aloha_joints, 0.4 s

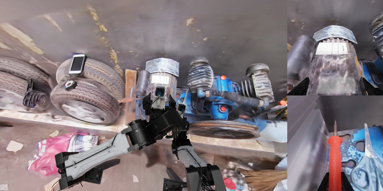R joints 14 99 29 44 4 15, 412 -188 821, 89 15 -43, 6 -98 -21, 20. L joints -57 117 115 -37 -50 -33, 395 -101 1043, 91 -1 -41, -1 -100 0, 83. Camera 178 -101 1580, 37 12 -92, 15 -99 -7
[-1.000, 2.042, 2.002, -0.647, -0.867, -0.568, 0.88, 0.236, 1.728, 0.512, 0.762, 0.065, 0.256, 0.22]

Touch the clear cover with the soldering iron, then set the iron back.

[-1.001, 2.042, 2.002, -0.649, -0.871, -0.568, 0.79, 0.302, 1.674, 0.412, 0.872, 0.250, 0.385, 0.00]
